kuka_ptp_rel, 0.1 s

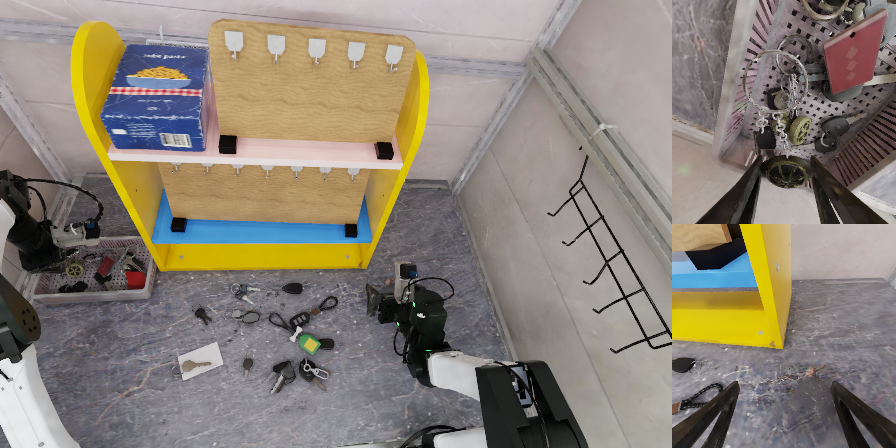R joints 4 88 19 42 -6 2, 368 -265 74, 88 16 -44, 13 -99 -9, 93. L joints 23 141 127 -72 0 87, 457 491 56, 7 1 -100, -90 -43 -7, 46. Camera 1 2 861, 57 -16 -81, -9 -99 14

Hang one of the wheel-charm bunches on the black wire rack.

R: PTP_REL {A1 1.34, A2 0.73, A3 0.51, A4 3.38, A5 -4.08, A6 1.41}
L: PTP_REL {A1 -0.23, A2 -3.56, A3 -2.01, A4 0.08, A5 2.02, A6 0.28}
L: GRIP(36.1)
